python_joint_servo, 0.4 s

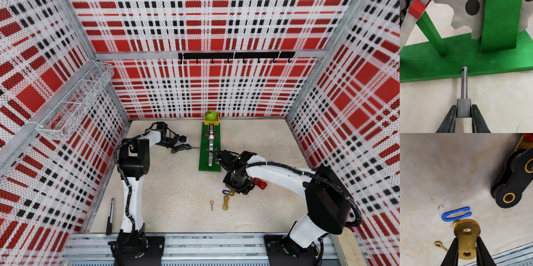R joints 44 100 67 -59 0 76, 215 -102 70, -2 -1 -100, -54 -84 2, 19. L joints -3 138 100 -37 60 90, 474 128 47, 6 -87 -48, -97 7 -25, 18. Camera -50 52 806, 64 0 -77, -1 -100 -1
right.servo_j([0.761, 1.744, 1.166, -1.024, 0.002, 1.329])
right.gripper.move(0.019)
left.servo_j([-0.061, 2.409, 1.738, -0.645, 1.053, 1.575])
left.gripper.move(0.018)

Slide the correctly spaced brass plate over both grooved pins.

right.servo_j([0.578, 1.656, 1.110, -1.036, 0.007, 1.298])
right.gripper.move(0.004)
left.gripper.move(0.003)
